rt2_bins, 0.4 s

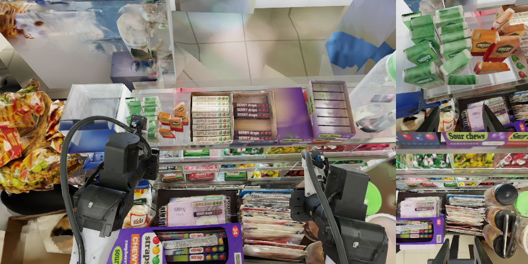R 277 -258 455, 48 -1 -88, -1 -100 0, 27. L 399 117 465, 69 -13 -71, -19 -98 0, 49. Camera 140 -11 1132, 41 -1 -91, -3 -100 -1

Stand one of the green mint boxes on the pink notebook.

0 128 128 128 128 127 129 181 128 128 128 128 128 128 122
